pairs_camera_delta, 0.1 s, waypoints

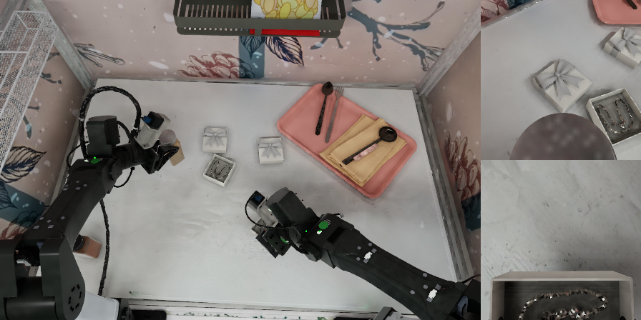R 77 172 805, -34 14 93, 65 -68 34, 72. L -188 -41 836, 63 -26 73, 68 64 -36, 44. Camera 882, -1 -44 -90

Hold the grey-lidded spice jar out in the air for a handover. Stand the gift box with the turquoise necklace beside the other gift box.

R: position x=+0 y=-76 z=+26 rotation rx=+2.6 ry=+10.2 rz=+22.7 grip=-1 | L: position x=+46 y=+32 z=-34 rotation rx=+2.6 ry=+7.2 rz=+12.1 grip=-2
